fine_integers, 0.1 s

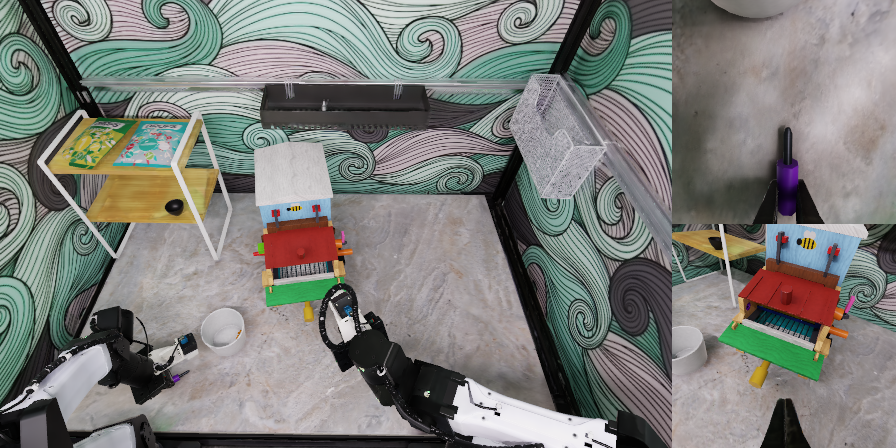R 216 -68 213, 83 45 -34, 51 -85 13, 0. L 154 309 16, 13 -21 -97, -82 -57 1, 13. Camera -124 -68 885, 65 1 -76, 1 -100 0
21646,-6823,21307,-22902,-7573,-16729,0,15419,30943,1624,26584,-13814,3289,1288

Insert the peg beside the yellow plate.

21639,-6835,21304,-22925,-7593,-16714,0,15524,30951,2119,26584,-13814,3289,0
